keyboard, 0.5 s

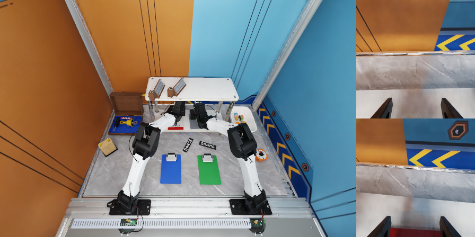R 134 762 728, -8 50 86, 100 1 9, 60. L 7 748 743, 3 52 85, 100 -1 -3, 60. Camera 863, 1 76 65, 100 -1 0

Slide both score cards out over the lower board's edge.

R> d1 f16 w11 k10 e1 L> f12 s1 k5 x1
